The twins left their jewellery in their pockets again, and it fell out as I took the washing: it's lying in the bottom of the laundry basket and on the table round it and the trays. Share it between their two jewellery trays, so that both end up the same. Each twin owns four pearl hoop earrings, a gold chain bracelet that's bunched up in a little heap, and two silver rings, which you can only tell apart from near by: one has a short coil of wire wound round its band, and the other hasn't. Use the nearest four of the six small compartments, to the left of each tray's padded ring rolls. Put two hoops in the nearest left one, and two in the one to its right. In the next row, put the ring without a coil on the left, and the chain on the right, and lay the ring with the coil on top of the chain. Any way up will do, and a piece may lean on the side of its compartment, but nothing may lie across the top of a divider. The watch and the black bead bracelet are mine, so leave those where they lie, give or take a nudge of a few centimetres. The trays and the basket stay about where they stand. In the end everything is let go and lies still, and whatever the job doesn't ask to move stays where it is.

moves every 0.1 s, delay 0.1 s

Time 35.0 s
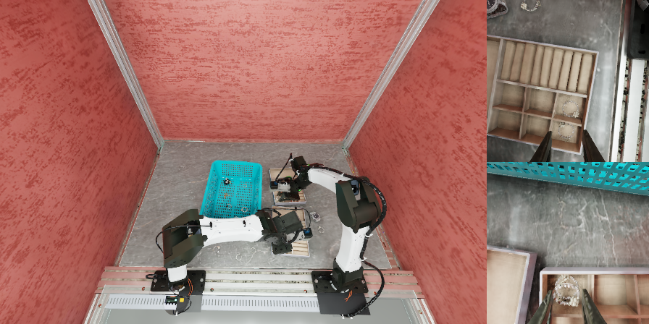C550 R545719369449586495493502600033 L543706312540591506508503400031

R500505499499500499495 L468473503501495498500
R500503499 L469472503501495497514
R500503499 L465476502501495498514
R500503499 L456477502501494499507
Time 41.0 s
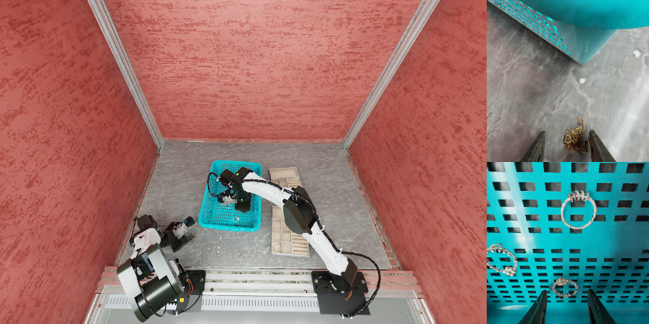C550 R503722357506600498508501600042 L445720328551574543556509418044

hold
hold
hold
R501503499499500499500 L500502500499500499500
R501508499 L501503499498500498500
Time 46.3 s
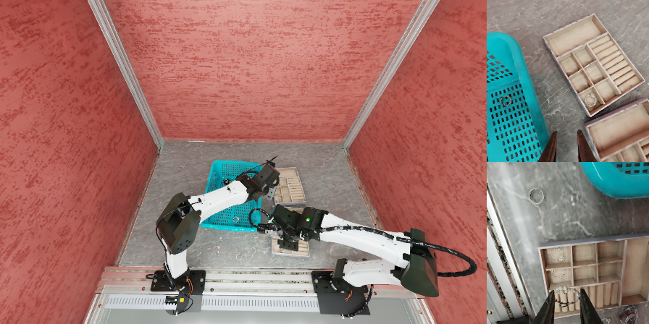C550 R539701315484598513518490598026 L531692368532579552589494455021

R501499503504505508500 L526510519505489499500
R501501503504505508500 L526512521505489498500
R505504502504505508500 L533515525506489498500
R503501503504505508500 L526513521506490498500
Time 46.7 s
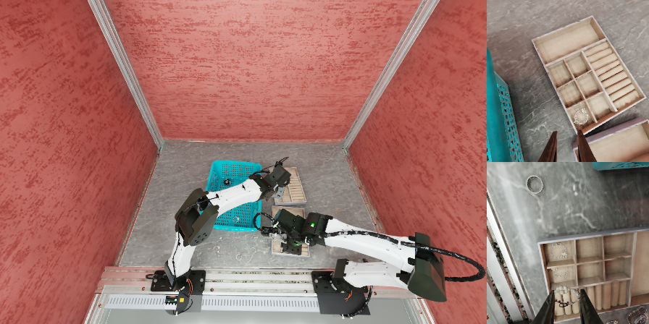C550 R542705313483598514520490598026 L540698372529580553591493460021

R500500504504505508500 L525515520505491498500
R499501505505505508500 L525515520506491498500
R501503504504505508500 L530515524506491497500
R500501504504505507500 L525516520506491498500
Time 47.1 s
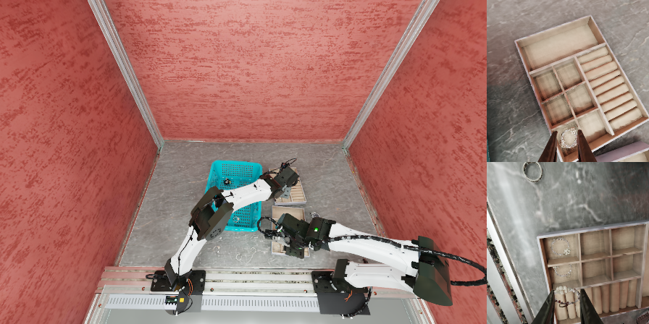C550 R545709312482597514521489597026 L548705377527580553593493464021

R498500505504504507500 L519516516505492498500
R496500506504504507500 L514512514506492498500
R497501505503503506500 L513509515506493498500
R496499505503503506500 L512507515507494498500
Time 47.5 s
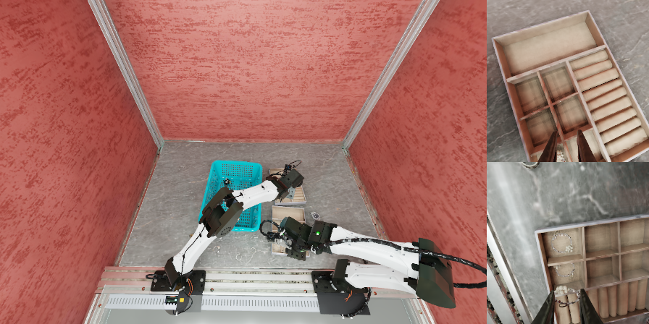C550 R547713311482597515522489597026 L553712379525581554594492468021

R495497505503503506500 L512505513507494498500
R495497505503503506500 L510504512507494498500
R495498505503503506500 L509502512507495497500
R494500505503503506500 L506501511506495498500
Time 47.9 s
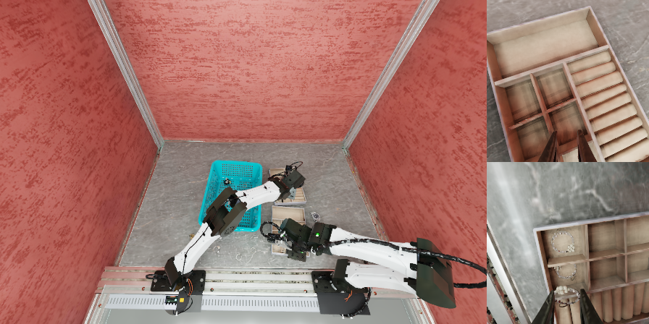C550 R547715311482597515522489597026 L555716381525581554595492469021

R494501505502502505500 L504501510506496498500
R493499505502502505500 L504502510506496498500
R493497505502502505500 L504501510506496498500
R493496505502502505500 L504502509506496498500
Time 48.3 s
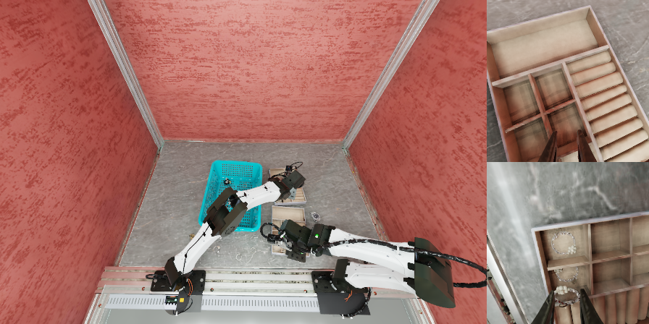C550 R548716311482597515522489597026 L555716381525580554595491469021

R494495504502502505500 L503502509506496498500
R495495504502502504500 L503502509506496498500
R495495504502502504500 L502503508505496499500
R496495504502502504500 L501504507505496500500
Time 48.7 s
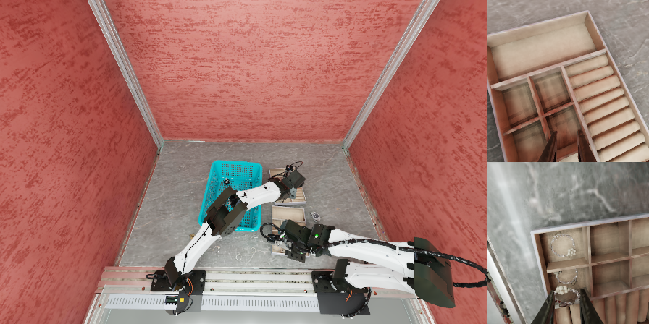C550 R547717311481597516523489597026 L556715382526579555595490470021

R497496503501502503500 L500504505503497500500
R498497502 L500501503
R499498501
L501498499
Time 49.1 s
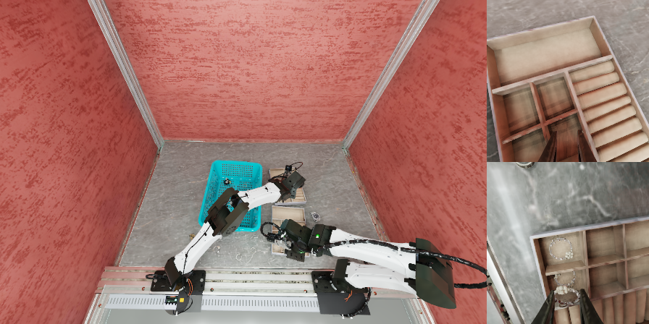C550 R546716311479596517524489596026 L556717384524577559596491472021

hold
hold
hold
hold
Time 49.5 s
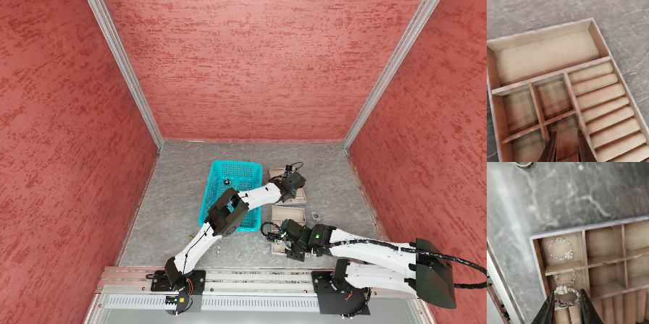C550 R546716312479596517525489596026 L556717384524577559596491472021

hold
R499499501501500501500 L502485499501502499500
R498498503 L505470498501503497500
R497498504501501502500 L507455497502504496500
R498499503 L507455497502504495500
R497499502 L498447494503505495500
R498499501 L487444490503506496500
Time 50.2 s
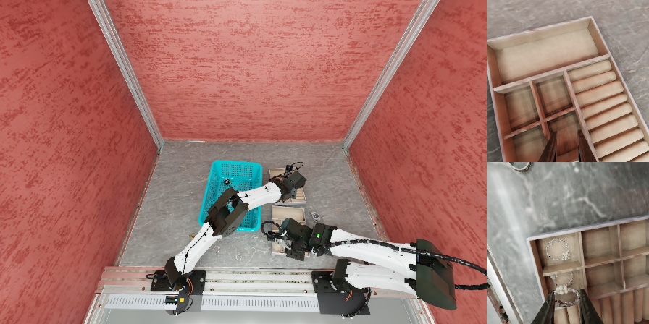C550 R546715312478596518526488596026 L556715383524578558596491472021

R498500501 L476444485503507497500
L473445483503507497500
L474448482504508497500
L484458491504506497500
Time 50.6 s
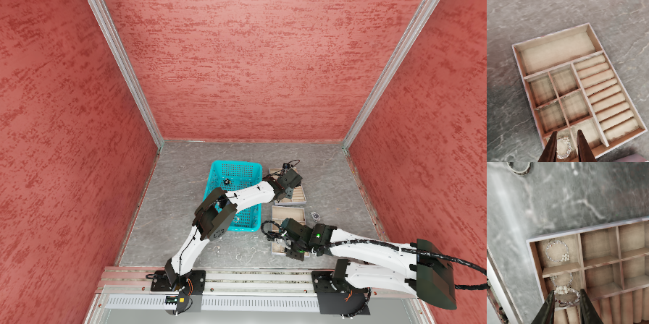C550 R546715313477596518526488596026 L548704376527578557594492467021

L482462491504506497524
L478464488503507497524
L470464481502508498512
L479462488503507497500
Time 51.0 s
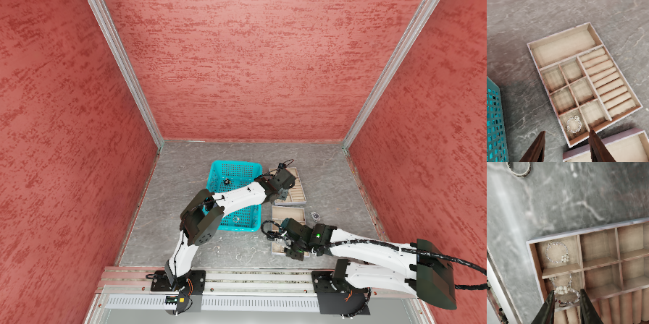C550 R545715313477595518526488596026 L541698371528578556592494462044

R501503499499499498500 L479460488504507496500
R502506498498499497500 L475467484503508497500
R503509498498499496500 L466473478502509499500
R503508498498499496500 L476473485503508498500
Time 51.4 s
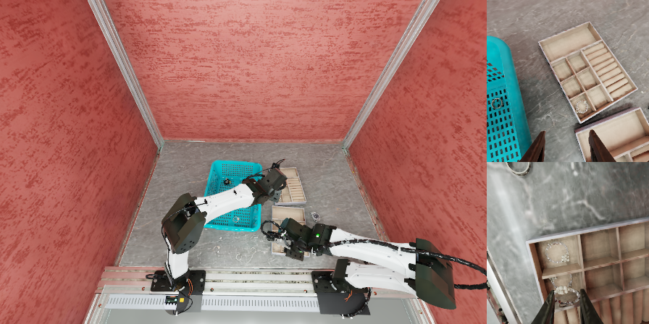C550 R545716313478596518526488596026 L532691366532577556590494457044

R503507498498499496500 L476473486503508497500
R503507498498499496500 L473478484503509498500
R504508497498499496500 L464482479502510499500
R503506498498499497500 L474480485503508498500
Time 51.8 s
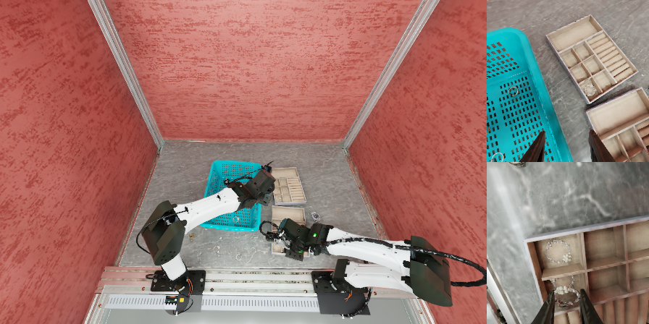C550 R546717312480597516526489596026 L523688360534577554587495452044

R503505498498499497514 L476480485503509498500
R503506498498499497505 L473485482502510499500
R503506497498499497500 L464490478501510500500
R502505497498499497495 L471488482501509499500
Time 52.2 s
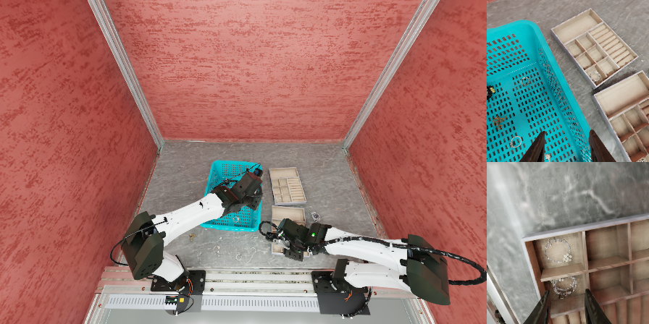C550 R546718312482597515526490596034 L513685355537576553584496446044

R502504497 L472488481502510499500
R502504497 L471491479501511499500
R502504497 L464495475501511500500
R502504497 L473492480501510500500
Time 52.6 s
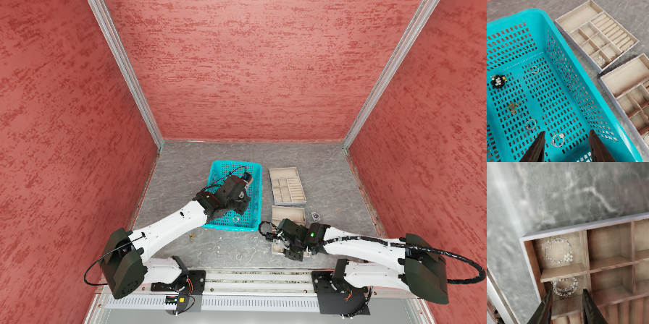C550 R547719312483597515526490596031 L502684350540576551581497442044

R499495500501499502500 L474493480501510500500
R497486502504499506500 L472496478501511500500
R494478504507499510500 L464499474501512501500
R495481503506499508500 L474496478501511500500
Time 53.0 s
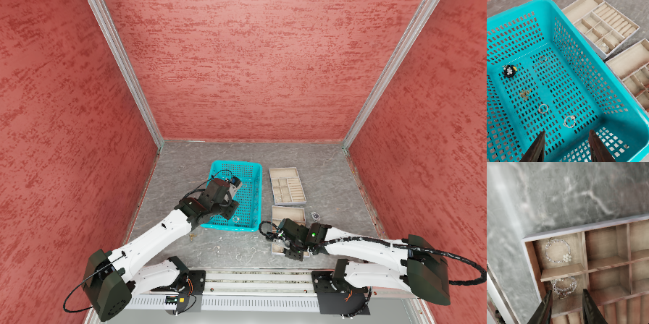C550 R546717313480596517526489596031 L491684345542576550578499438044

R503485502501503504500 L476495478501512499500
R510488503497506500500 L475500476501513500500
R514484504495508499500 L466503472501513500500
R509484502496506500500 L478499476501512500500
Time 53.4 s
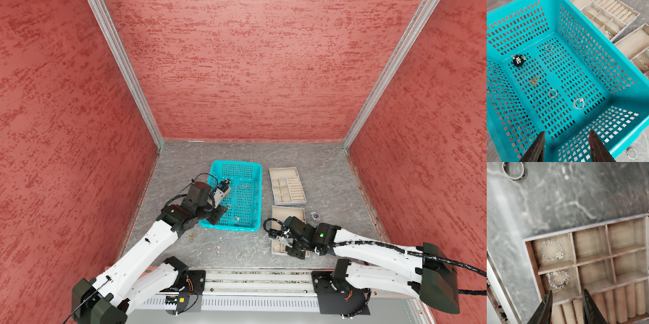C550 R547713314476595520530488595031 L480684340544575549575500434044

R516487503496507500500 L480500476501513500500
R526493504495509498500 L479504474501514500500
R535494507494511496500 L469507472501514500500
R524495503495506497500 L481503475501513499500
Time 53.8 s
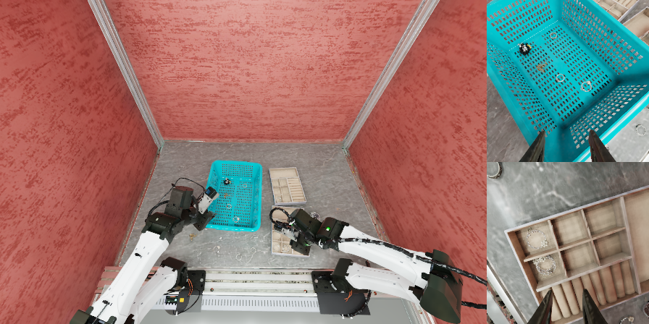C550 R553709318478596520541491591031 L469685336544576548572502431044

R526497502494505497511 L487505475502516498500
R530498505494507497511 L487510474502517497500
R538498510494510497507 L476515474502515498500
R526498505496506498500 L490508478503515497500
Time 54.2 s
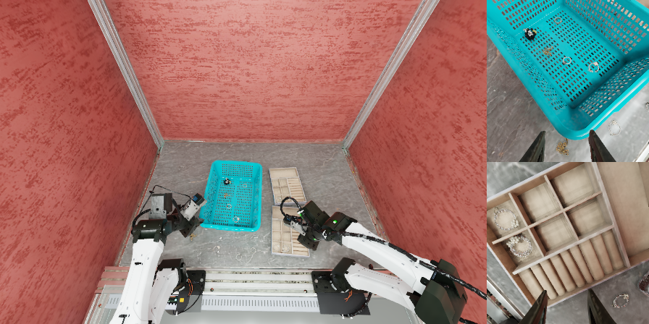C550 R563710321484597517553494585041 L457688331544576547570504429044

R525500505495505498500 L497512481505517497500
R527502507494506498500 L498518484506517496500
R536504512493510498500 L488525487507513497500
R523503508494505498500 L496514491507512497500
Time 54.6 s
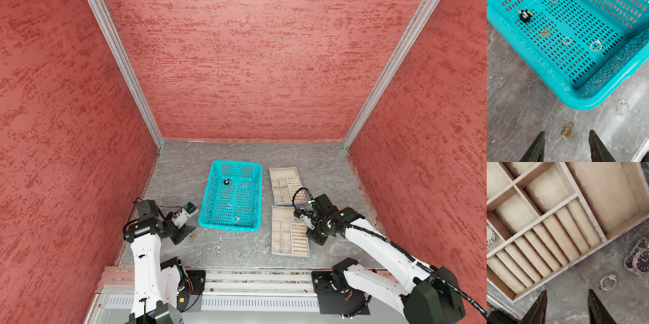C550 R574711325489598515564496576042 L450696327545578544566504425044

R520503510496504498500 L500515497509512498500
R521505514497505497500 L501518503511511499500
R528507519497509496500 L496525506511508499500
R521504517498507497500 L496517508510506499500
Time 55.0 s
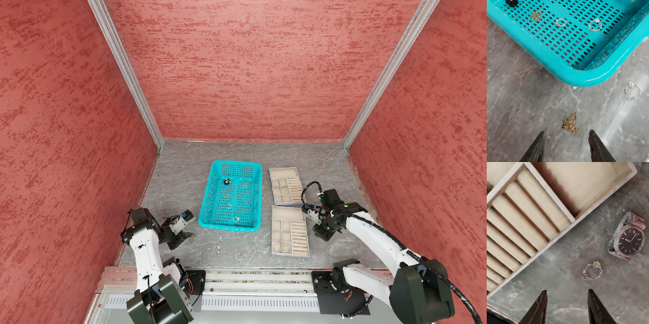C550 R583714328494599509573498569042 L446706325548578541559506420044

R513504515499505498500 L497513510510505499500
R507505513500504498500 L499510511510504499500
R506507511499505498500 L501510509509503498500
R505507510498505499500 L501507508507502497500
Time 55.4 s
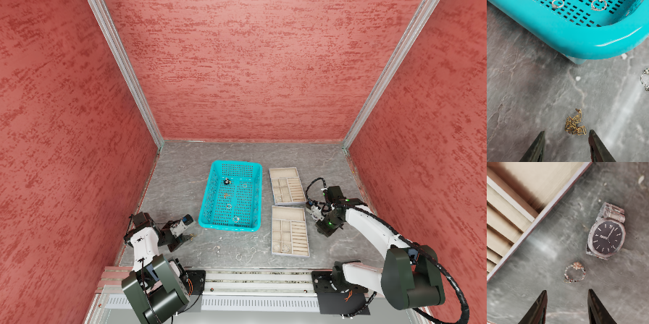C550 R588717331496600507577498563042 L444714325549578540556507418044

R505505509499506499500 L501504508507502497500
R504503508499505499500 L502502508507501497500
R503501507500504499500 L503499506506501496500
R502502504499503499500 L504498505505501496500
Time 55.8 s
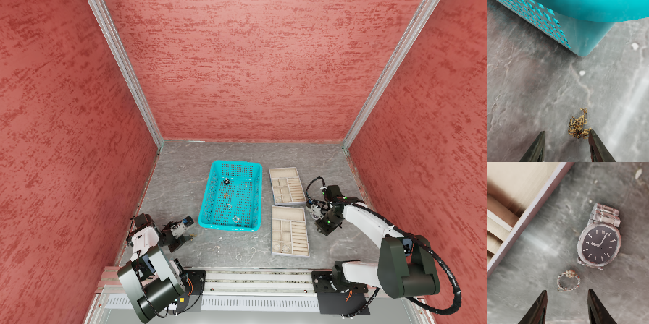C550 R589720333497600506580499560042 L443719327548578541555509417044

R501504502 L505498504504500495500
R501506500 L506500502503500495500
R501506498 L506500501502500495500
R501506496 L506497502502500495500
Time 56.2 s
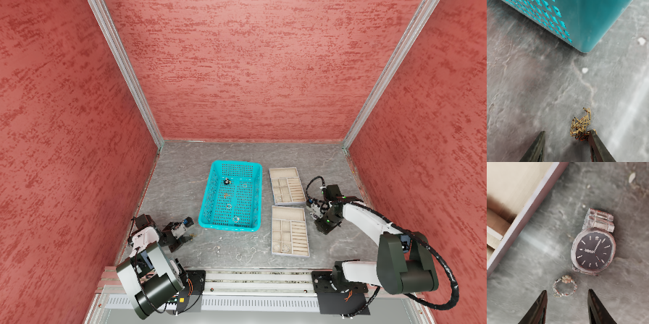C550 R589720335497600507581498558042 L443721327548578541555510417044

R501505494497500500500 L506496502503500495500
R501504494496500500500 L505496501503500496500
R501504494496500500500 L505496501503500496500
R500504494497500500500 L505496501502500496500
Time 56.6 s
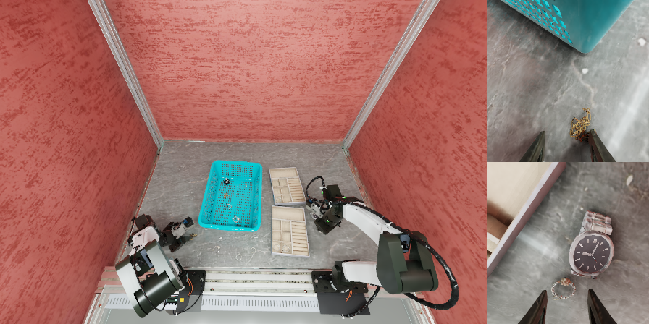C550 R589721335497600507581498558042 L443721327549577541555510417044

R500502495 L505495501502500496500
R500502495 L505496501502500496500
R500501496 L505496501503500496500
R500501497 L505495501503500496500
